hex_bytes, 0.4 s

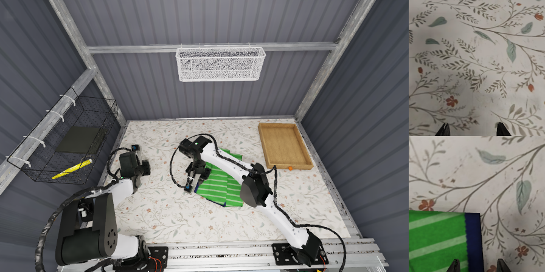R -41 757 339, -11 97 -22, -92 -2 39, 31. L -314 731 429, -12 65 75, 99 1 15, 40. Camera 794, -1 77 64, 100 1 0

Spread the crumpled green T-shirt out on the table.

7E47FC89380280E7F8AB6800800800800800800918
